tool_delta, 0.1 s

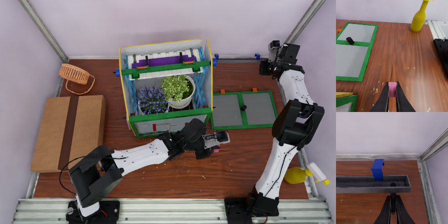R 461 787 614, 3 73 69, 100 -2 -2, 10. L 184 766 213, 83 56 8, 9 0 -100, 12. Camera 875, -1 91 42, 100 1 0

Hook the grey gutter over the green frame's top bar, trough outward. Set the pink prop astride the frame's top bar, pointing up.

R502499500500500500490 L500500501500500500488
